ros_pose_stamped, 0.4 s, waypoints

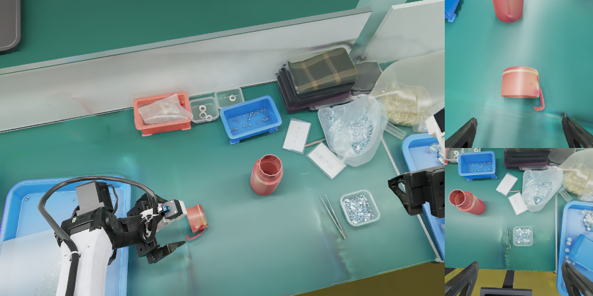R 279 -274 309, 48 0 -88, 1 -100 0, 92. L 342 160 67, 11 -70 -71, -99 -17 1, 92. Camera 192 77 810, 38 -8 -92, -21 -98 0
right_pose: {position: {x: 0.2794, y: -0.2740, z: 0.3085}, orientation: {x: 0.969, y: 0.006, z: 0.247, w: 0.000}}
right_gripper: {position: 0.0918}
left_pose: {position: {x: 0.3422, y: 0.1596, z: 0.0670}, orientation: {x: 0.708, y: -0.595, z: 0.287, w: 0.250}}
left_gripper: {position: 0.0918}

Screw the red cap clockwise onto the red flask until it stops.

right_pose: {position: {x: 0.2794, y: -0.2740, z: 0.3086}, orientation: {x: 0.969, y: 0.006, z: 0.247, w: 0.000}}
left_pose: {position: {x: 0.3512, y: 0.1099, z: 0.0285}, orientation: {x: 0.703, y: -0.603, z: 0.283, w: 0.248}}
left_gripper: {position: 0.0822}
